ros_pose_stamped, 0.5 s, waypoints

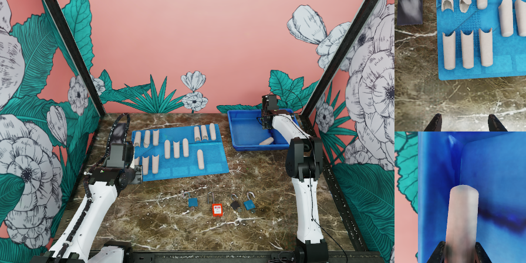R 640 -315 68, 62 -29 -73, -78 -6 -63, 28. L 281 296 154, 53 3 -85, 5 -100 -1, 47. Camera -119 64 891, 64 -1 -77, -1 -100 1
right_pose: {position: {x: 0.6395, y: -0.3147, z: 0.0678}, orientation: {x: -0.645, y: 0.671, z: -0.341, w: 0.132}}
right_gripper: {position: 0.0279}
left_pose: {position: {x: 0.2809, y: 0.2964, z: 0.1545}, orientation: {x: -0.961, y: -0.024, z: -0.274, w: 0.010}}
left_gripper: {position: 0.0474}

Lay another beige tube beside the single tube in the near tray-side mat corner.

right_pose: {position: {x: 0.5993, y: -0.2513, z: 0.1353}, orientation: {x: -0.747, y: 0.556, z: -0.342, w: 0.124}}
right_gripper: {position: 0.0075}
left_pose: {position: {x: 0.2808, y: 0.2964, z: 0.1545}, orientation: {x: -0.962, y: -0.024, z: -0.273, w: 0.011}}
left_gripper: {position: 0.0483}
